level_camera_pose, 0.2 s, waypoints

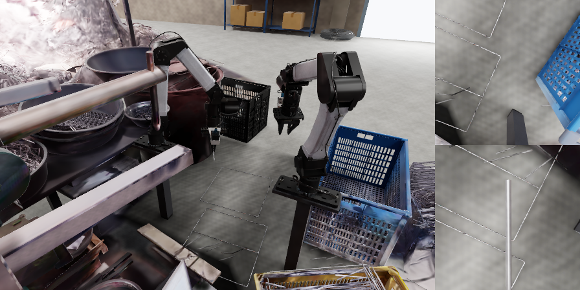R -19 619 978, -1 95 -32, -100 -4 -8, 3. L 258 506 929, -1 98 19, 100 1 3, 31. Camera 1013, 0 52 85, 100 0 0
R495655494499595468400496492003 L564626482499598519600501503031

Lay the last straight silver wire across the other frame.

R504660501508594467403499474000
